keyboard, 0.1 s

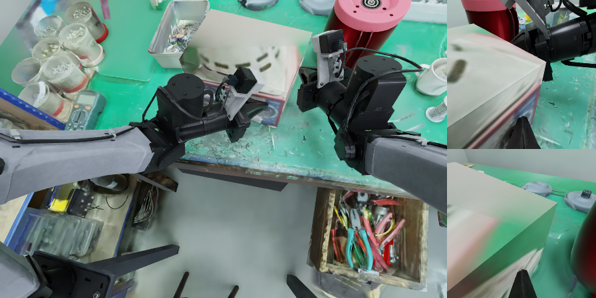R 139 414 334, -32 33 89, 94 1 34, 0. L 40 409 246, 88 30 37, 39 0 -92, 0. Camera 517, -10 93 35, 99 10 0

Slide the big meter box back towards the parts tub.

R> d3 r3 s9 e1 L> a9 s3
